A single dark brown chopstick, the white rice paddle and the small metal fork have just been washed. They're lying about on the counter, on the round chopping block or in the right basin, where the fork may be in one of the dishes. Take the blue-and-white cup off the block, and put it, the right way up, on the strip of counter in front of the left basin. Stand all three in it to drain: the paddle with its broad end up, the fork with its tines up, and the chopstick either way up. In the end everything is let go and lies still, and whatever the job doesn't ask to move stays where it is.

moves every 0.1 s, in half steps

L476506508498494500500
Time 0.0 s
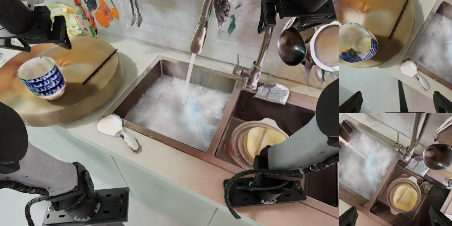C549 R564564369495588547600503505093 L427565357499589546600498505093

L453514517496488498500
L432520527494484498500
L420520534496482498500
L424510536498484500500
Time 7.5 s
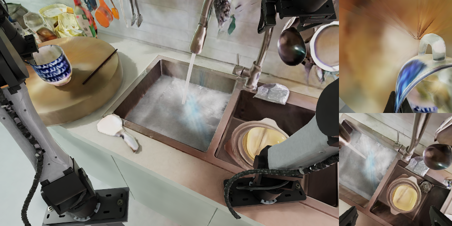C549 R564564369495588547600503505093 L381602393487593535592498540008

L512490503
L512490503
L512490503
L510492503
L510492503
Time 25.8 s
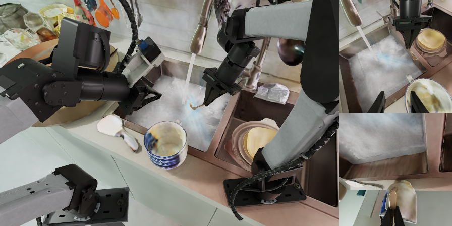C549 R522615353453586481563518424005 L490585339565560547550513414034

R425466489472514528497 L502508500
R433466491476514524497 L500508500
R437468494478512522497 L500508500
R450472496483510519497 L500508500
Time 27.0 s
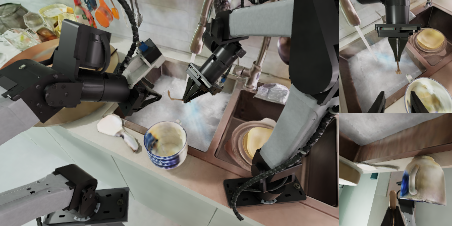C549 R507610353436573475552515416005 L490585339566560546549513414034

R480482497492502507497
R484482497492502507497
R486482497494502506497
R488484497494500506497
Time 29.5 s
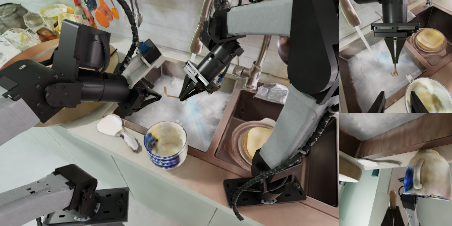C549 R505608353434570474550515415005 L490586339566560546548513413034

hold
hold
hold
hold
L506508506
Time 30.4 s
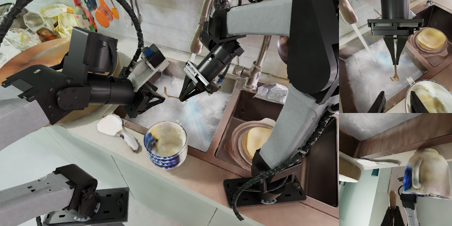C549 R505608352434570473550514415005 L492590341566560545549512413034

L522514524500494496500
L518508521500492496500
L517508517500494496500
L515504515500494496500
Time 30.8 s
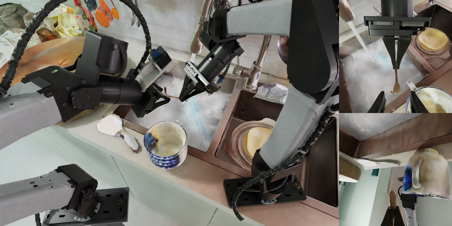C549 R505608352434570473550514415005 L495593344566560545550510414034

L511508515500494496495
L511508513500494498495
L513510511500494498500
L511508511
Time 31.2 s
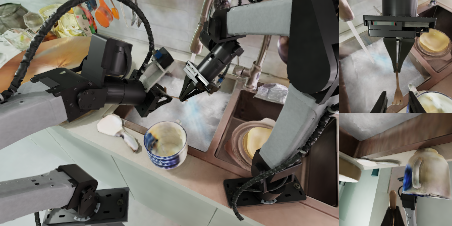C549 R505608352434570473550514415005 L496595346566560545551509414030

L509506509
L505502508
L504500506
L502502504
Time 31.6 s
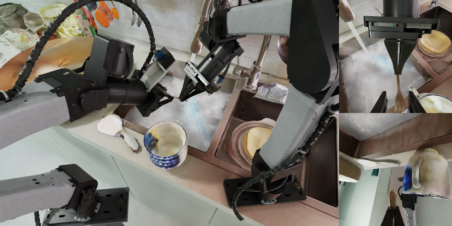C549 R505608352434570473550514415005 L497595346566559546551509415030

L502502502
L502502502498496500470
L502502502498496500470
L502502502498496500489
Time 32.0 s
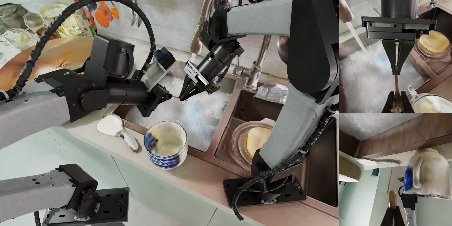C549 R505608353434570473550514415005 L497595346567559545551508414010

L500502502498496500490
L500502504498496500490
L500502504498496500490
L500504504
L500504504
L500502504
L500502504
L500504504
L500502504
L500504504
L500502504
L500502504
L500502504
L500502504
L500502504
L500502504
L500502504
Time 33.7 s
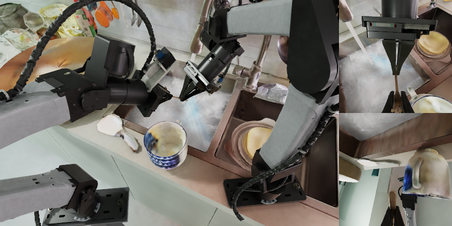C549 R505608353434570473550514415005 L498595346567559545551508415010

hold
hold
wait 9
R498498498500500502529
R498498498500500502529
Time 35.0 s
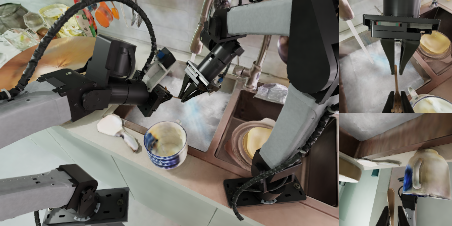C549 R505608353434570473550514415023 L497596347565560547553508416010

R498498498500500500519
L504492494
L504492494
R502502504 L504492494
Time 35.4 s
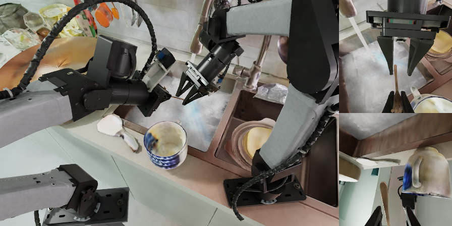C549 R504608352434570472551513415032 L497597347564561548554508417010

R502502504 L503492492
R502502504 L505492492502506498490
R517486511 L505492492502506498490
R533468516 L505492492502506498490
R553450518512492495500 L503484484496504502490
R567442517521484490500 L500474474491504509490
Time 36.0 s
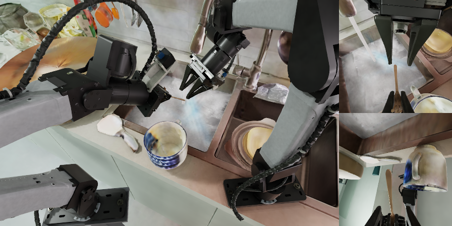C549 R507603354433570473550515414032 L497597347563561548555508417010

R556462504519482489500 L500472474491504509490
R553476490523474482505 L497460460483502515490
R551484484529470480505 L490464445474500524490
R553480486538466477505 L485458427464500533490
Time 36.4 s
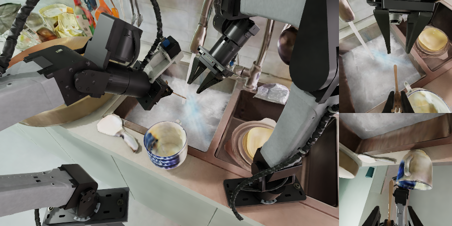C549 R514598354440575473560520422037 L498587343560567543553507415010

R553476488546464477500 L476464418459496537490
R551478490546462475500 L465488406455494543490
R550480492546462475500 L458504397451492548490
R550484496546462473505 L455542405457492543490
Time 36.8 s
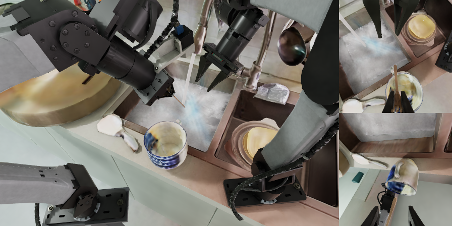C549 R520594352450584480573528438040 L499580331548582531552501414010

R548484495548462472505 L454568421465492539490
R548482497548462472505 L458594447474492528490
R546484499548462474500 L468604468483494517490
R538492503534472477500 L479574481491496509490
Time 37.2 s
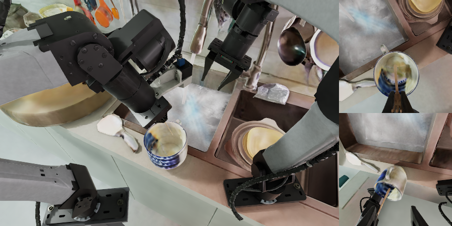C549 R524590350460591491584532457045 L493594323534592521555498416010

R538494503534472477500 L493562492
R538496503536470475500 L504560498
R534496504531476480500 L502554496
R534490506537474479505 L502554496
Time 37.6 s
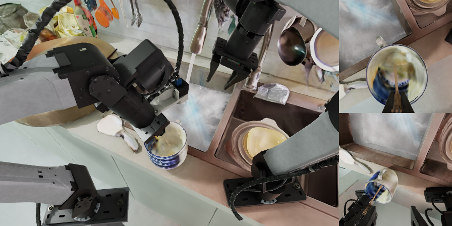C549 R527589348467594497590531471045 L492603323533592520556498417010

R539490507538472477505 L508550499
R541488507544468475505 L504554498
R543484509548466474500 L504550496
R543484511550464474500 L506532498
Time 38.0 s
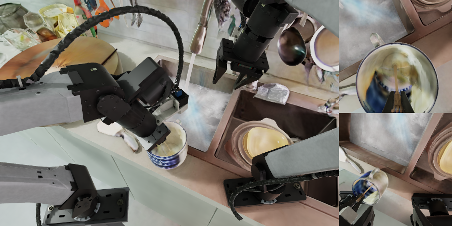C549 R532586345474596509596527490052 L492612323534592521556498417010

R543484513550464474500 L506520498
R543482515550464472505 L504510496
R539480519548466474505 L500508494
R532484522540474477500 L497508492
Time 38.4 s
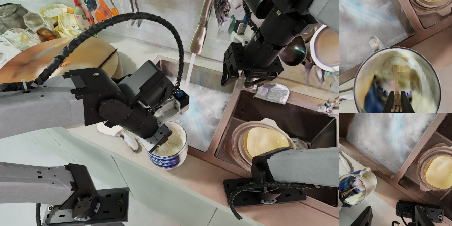C549 R536584342479595523598519511056 L494613324536591522556498417010

R528486524535478479500 L495508490
R526486524533482482500 L493508490
R526486524533482484500 L493508490
R520486525527488486500 L493508488
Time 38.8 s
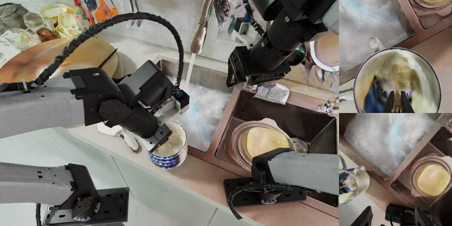C549 R539583341481594530597512523056 L494613324536591522556498417010

R520484525527490488500 L493508488
R522484526527490486500 L493508488
R520486527525492488500 L493510488
R518486527523494490500 L493510488
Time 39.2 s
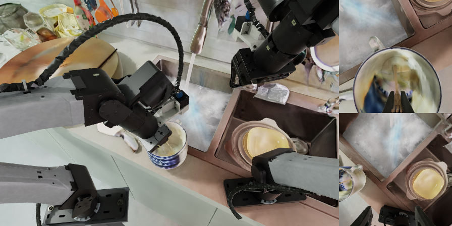C549 R540582341482592534595508530056 L494613324535591522556498417010

R516488527521496490500 L495508490
R514490527520500493500 L497504492
R512490527518502493500 L497504492
R512490529516502493500 L497504492
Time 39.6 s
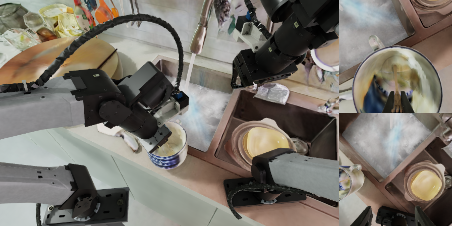C549 R541582341482592536595506532056 L493614324535591522556498417010

R512488529516502495500 L497504492
R512488527516502495500 L497504492
R510488527516504495500 L497504492
R508488527516502495500 L497504492
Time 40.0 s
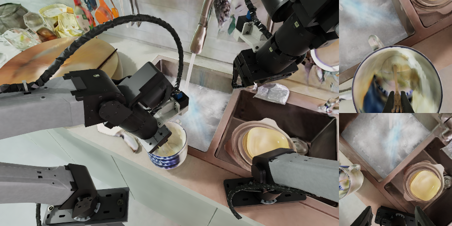C549 R541582341483592536595505532056 L493614323535591522556498417010

R508488527516504495500 L497502492
R510488527516504495500 L498502494
R510488527516504497500 L498502496
R508488527516504497500 L496502496
R508488527516504497500 L498502498
R508488526516502497500 L498502498
R508488526516504497500
R508488526514502495500 L498502498
R508490527514504495500 L498502498
R508490527514504495500 L498502498
R510488525516504497500
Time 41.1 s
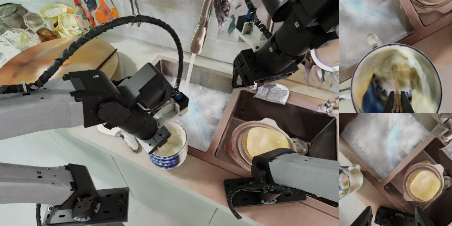C549 R541582341483592536595505532056 L493614323535591522556498417010

R510486525516504497500
R508488526516504497500
R508490526514504495500
R508488526516504497500
R508488527516504497500
R510488525516504497500
R508490527514504495500
R508490526514504495500 L500500500500500500520
R508490526514504495500 L500500500500500500520
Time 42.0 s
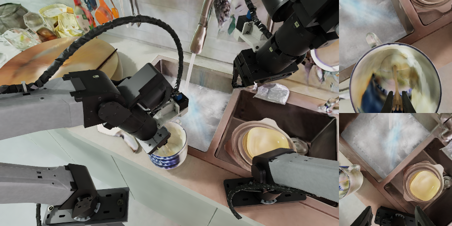C549 R541582341483592536595505532056 L493614323535591521555498417021

R510488525516504497500 L500500500500500500516
R508488526516504497500
R508488526516504497500
R508490526514504497500
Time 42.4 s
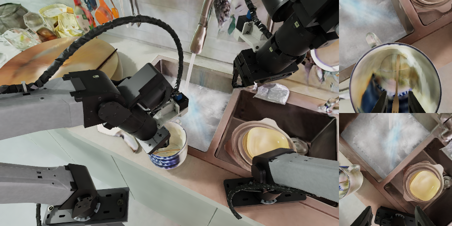C549 R541582341483592536595505532056 L493614323535591521555498417029

R508490527514504497500 L500496500
R508490527514504497500 L500492500
R508490526514502497500 L496446502500498500500
R508488526516502497500 L494398506500494500500
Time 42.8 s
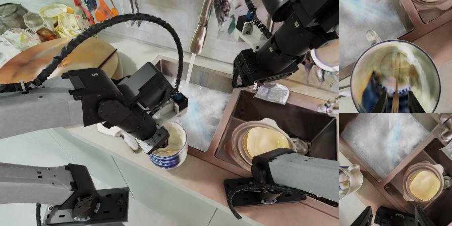C549 R541582341483592536595505532056 L492614322534592520555498417029

R508488526516504497500 L483400517498478498505
R508490526514504495500 L462436523494462500505
R506490526514504495500 L437496523486450507505
R508490526514504497500 L433514523484444507500
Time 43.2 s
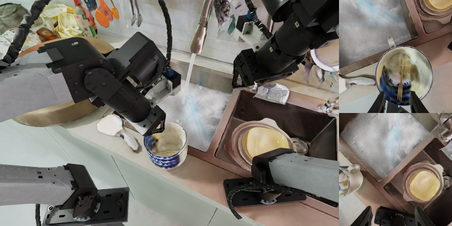C549 R541582341483592536595505532056 L489601326532592523567495426035

R508488526516504497500 L442512528488442503505
R508488526516504497500 L442514530490440503500
R508488526514504497500 L442518532492440505505
R508490527514504497500 L442520532492440505500
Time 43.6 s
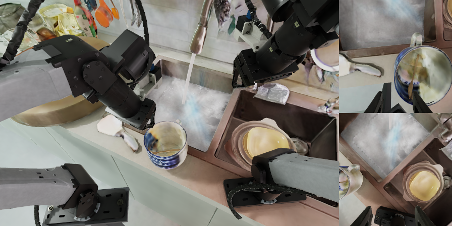C549 R541582341483592536595505532056 L481603330525594525585492448041

R508490526514504497500 L444522530490438505506
R508488526516504497500 L444524530490438505500
R508488526514504497500 L448528528490438505506
R506490526514504497500 L448530526492438505500
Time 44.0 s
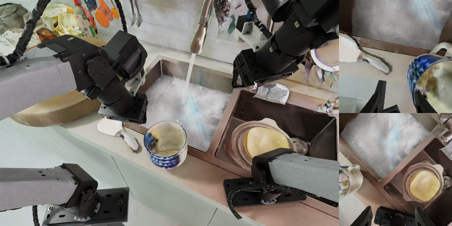C549 R541582341483592536595505532056 L475606334517595526595490471047

R506490526514504497500 L452532526492438505500
R508488526516504497500 L456532527494438504500
R508488526516504497500 L462536527494438504500
R508488526514504497500 L464540525496438504500
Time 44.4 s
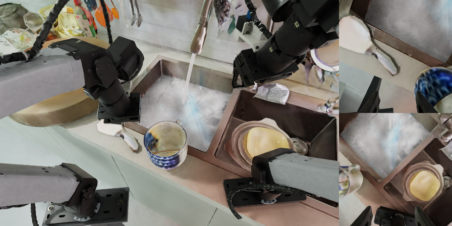C549 R541582341483592536595505532056 L469613337508597522600492502049

R508490526514504497500 L470544522496438504500
R508490526514504497500 L473546520496436504500
R508488526516504497500 L477550518496436504500
R508488526514504497500 L481548515498440506500
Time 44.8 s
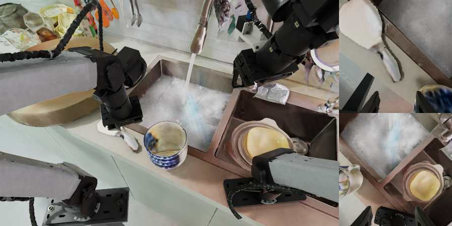C549 R541582341483592536595505532056 L466621338501599517595494529049

R508490526514504497500 L483536513500450506500
R508488526514504497500 L485528513502456506500
R506488526516504497500 L485524511502462504500
R506488526514504497500 L484526507502466506500
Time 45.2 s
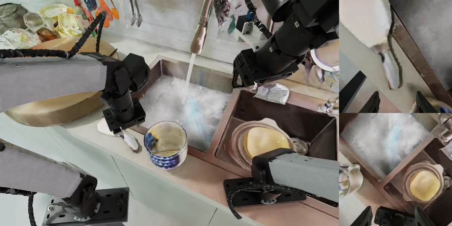C549 R541582341483592536595505532056 L466626340498599516589495546049

R508488526514504497500 L484522505500472506500
R508488526514504497500 L484518505500474506500
R508488526516504497500 L484518505501474508500
R508488526516504497500 L482518503501474508500
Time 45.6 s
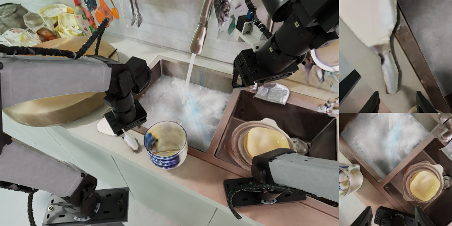C549 R541582341483592536595505532056 L466628340497599515584495554049

R508488526516504497500 L482518501501478508500
R508488526514504497500 L482514501501480508500
R508490526514504497500 L482510501501484508500
R508490526514504497500 L482506501501488508500
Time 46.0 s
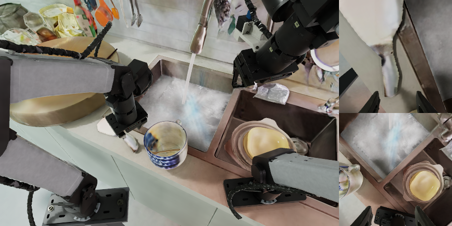C549 R541582341483592536595505532056 L466630340496599514580495560049

R508488526516504497500 L482504501501490508500
R508488526514504497500 L482502499501492508500
R508488526514504497500 L482502499501492508500
R508490526514504497500 L482502499501494508500
R506488526516504497500 L482504499501494508500
R506488526514504497500 L482502499501494508500
R508488526514504497500 L482502499501494508500
R508488526514504497500 L482502499501494508500
R508488526516504497500 L482502499501494508500
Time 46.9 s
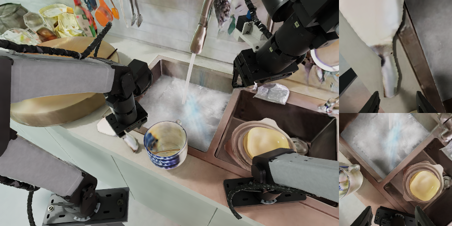C549 R541582341483592536595505532056 L466630341495599514580495560049

R508488526516504497500 L482502499501494508500
R508488526516504497500 L484502497501494508500
R508488526514504497500 L488502497498496506500
R508490526514504497500 L492502497
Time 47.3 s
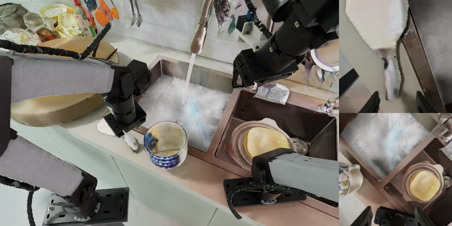C549 R541582341483592536595505532056 L465631341493599515579496562049

R508488526514504497500 L496502496
R508488526516504497500 L496502496
R508488526514504497500 L496500496
R508488526514504497500 L496500496
R508488526514504497500 L498500496
R506488526516504497500 L498500496
R506488526516504497500 L498500496
R508488526516504497500 L498500496
R508488526514504497500 L496500496
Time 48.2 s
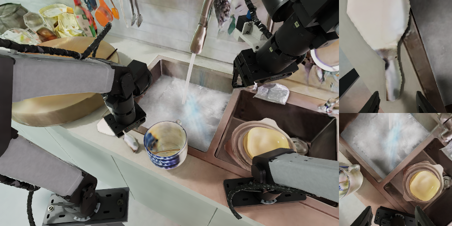C549 R541582341483592537595505532056 L464631341492599514578497562049

R508490526514504497500 L498500496
R508490526514504497500
R508488526514504497500
R508488526514504497500
R508488526514504497500 L498506498
R508488524516504497500 L498512498
R508488524516504497500 L498514498
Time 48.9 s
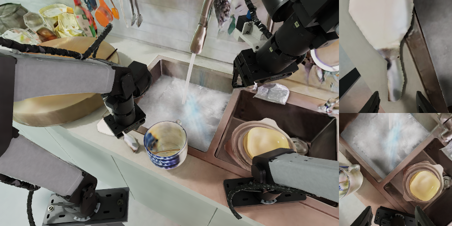C549 R541582341483592537595505532056 L464631340491599513578498562049

R508488526516504497500 L498516500
R508490527514504497500 L500516502
R508490526514504497500 L500516504
R508490526514504497500 L500518504
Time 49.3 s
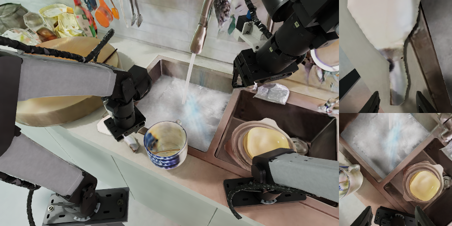C549 R541582341483592537595505532056 L463634339491599512578500562049

R506488526514504497500 L502518506
R506490526514504497500 L500516506
R508488526514504497500 L501516508
R508488526516504497500 L503518508
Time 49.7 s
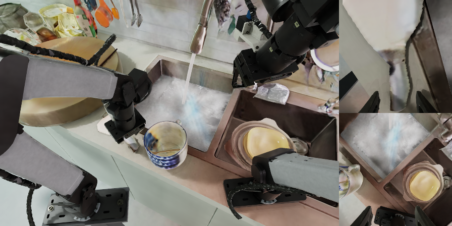C549 R541582341483592537595505532056 L463637339491599512578500563049

R508488526514504497500 L502516506
R508488526514504497500 L502518506
R508488526514504497500 L503516508
R508488524516504497500 L503516508
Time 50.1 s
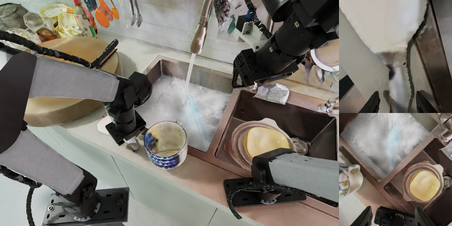C549 R541582341483592537595505532056 L463639339491599512578500563049

R508488524516504497500 L503516508
R508488526514504497500 L502518506
R508490527514504497500 L502516506
R508490526514504497500 L502518506
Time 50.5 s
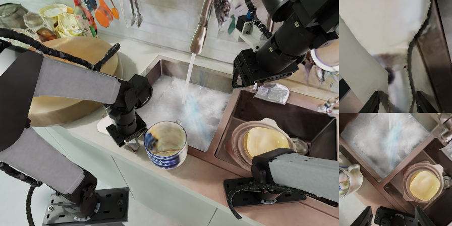C549 R541582341483592537595505532056 L463641339491599512578500563049

R508488526516504497500 L500500500500500500500
R506488526514504497500 L500500500
R508488526514504497500 L500498500
R508488526514504497500
R508488526516504497500 L502498502502500500460
R508488526516504497500 L502496502502500500460
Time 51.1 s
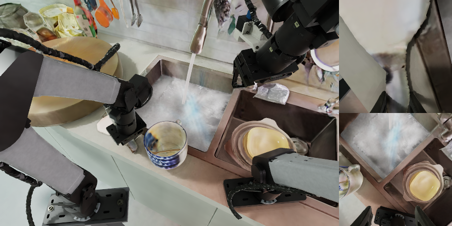C549 R541582341483592537595505532056 L463641339491599512578500563030

R508488526514504497500 L502496502500500500469
R508488526514504497500 L500496502500500500470
R508488526514504497500 L502496502502500500470
R508488524516504497500 L502496504
R508488524516504497500 L502496504
R508488526514504497500 L502496504
R508490526514504497500 L502488504
R508490526514504497500 L502478504
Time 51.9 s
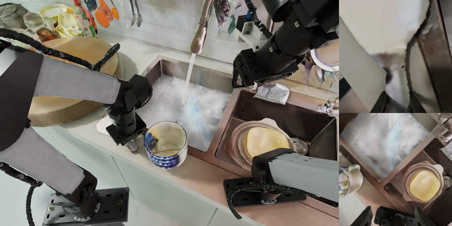C549 R541582341483592537595505532056 L463641339490599511578501563030

R508488526514504497500 L502460504
R508490526514504497500 L505440508
R506488526514504497500 L507448510
R508488524516504497500 L504466504
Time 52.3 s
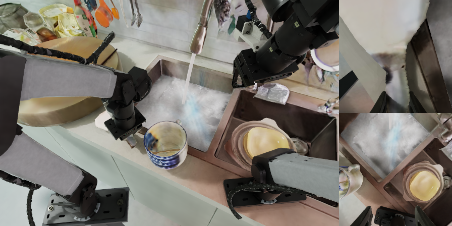C549 R541582341483592537595505532056 L463635340491599513578499563030

R508488526514504497500 L500486498
R508488526514504497500 L500490500
R508490526514504497500 L502490504
R508488524516504497500 L504490506
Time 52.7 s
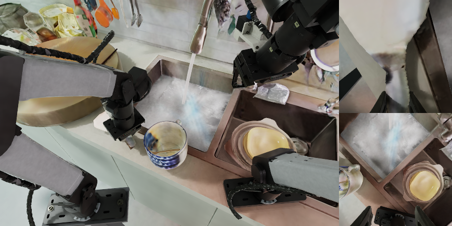C549 R541582341483592537595505532056 L463635338490599511577501563030

R508488526516504497500 L505490508
R508490526514504497500 L505490508
R508490526514504497500 L505490508
R508490526514504497500 L505490508
R506488526514504497500 L505490508
R508490526514504497500 L505490508
R508488526514504497500 L505492508
R508488526516504497500 L504494506
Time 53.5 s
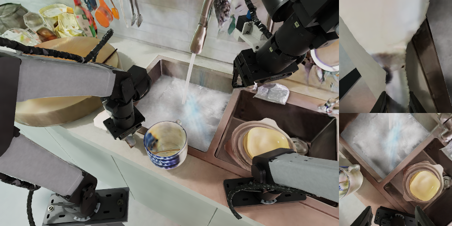C549 R541582341483592537595505532056 L463634339491599512577500563030

R506488526514504497500
R508488526514504497500
R508490526514504497500
R508488526516504497500
R508488526516504497500
R508488526514504497500
R508488526514504497500
R508488526514504497500
R508488524516504497500
R508488526516504497500
R508488526514504497500
R498494522514496495500 L492492507
R485498517514486493500 L487482513
R471506510511472491500 L478468524
R461510509511462489500 L470460530
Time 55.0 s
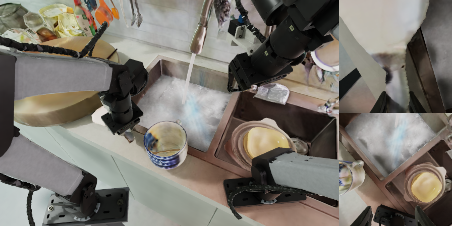C549 R538583340481592534592504539056 L462631342491599513576498565030

R457512509513458489494 L468460528
R455512509513454489494 L469466520494508500490
R455514511513454489492 L477474512494508500490
R453514511511454489495 L480480507492508501490
